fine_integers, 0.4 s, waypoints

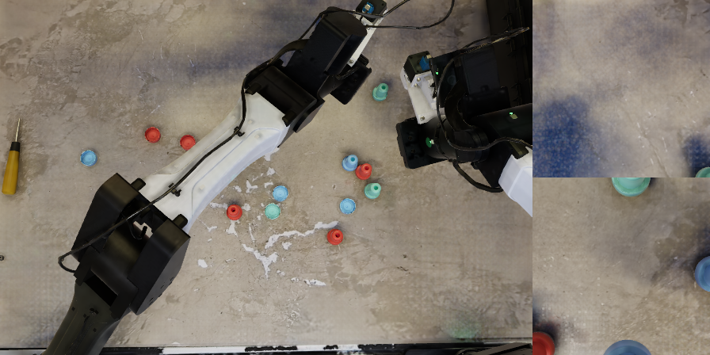R 353 -224 90, 28 6 -96, 24 -97 1, 16. L 497 -138 86, 57 -51 -64, -67 -74 0, 25. Camera 155 11 752, 21 -1 -98, -2 -100 1
35297,-22374,9008,-30574,-3754,-4431,1637,49668,-13767,8600,24253,-9357,11363,2467

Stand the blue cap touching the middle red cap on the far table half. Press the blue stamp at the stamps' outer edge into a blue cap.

34554,-22423,8953,-30531,-3894,-4325,180,50481,-15550,4987,24287,-9744,11027,1446
